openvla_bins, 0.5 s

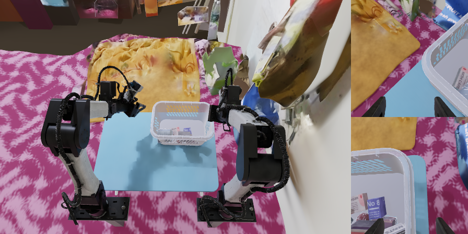R 179 -9 939, -11 1 99, 99 13 11, 54. L -165 -63 982, 58 -12 81, 69 60 -41, 55. Camera 952, 1 -55 -83

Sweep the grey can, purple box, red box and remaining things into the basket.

129 128 116 128 130 128 148 128 128 128 128 128 128 150
